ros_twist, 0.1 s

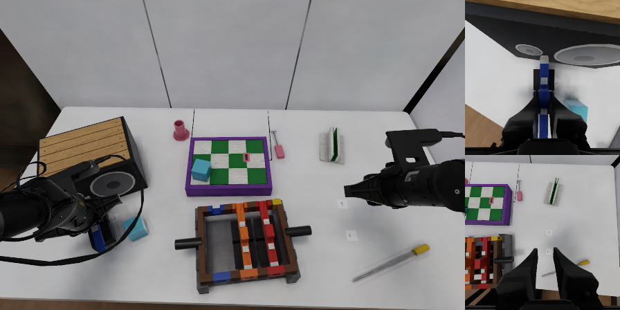R 268 -284 182, 46 4 -89, 8 -100 0, 29. L 246 312 68, 28 17 -94, 53 -85 0, 16. Camera 3 -16 637, 61 1 -79, 1 -100 0

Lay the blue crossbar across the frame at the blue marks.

right_twist: {linear: {x: 0.000, y: 0.000, z: 0.000}, angular: {x: 0.00, y: 0.00, z: 0.00}}
right_gripper: {position: 0.030}
left_twist: {linear: {x: -0.002, y: 0.000, z: 0.073}, angular: {x: 0.00, y: 0.00, z: 0.00}}
left_gripper: {position: 0.000}
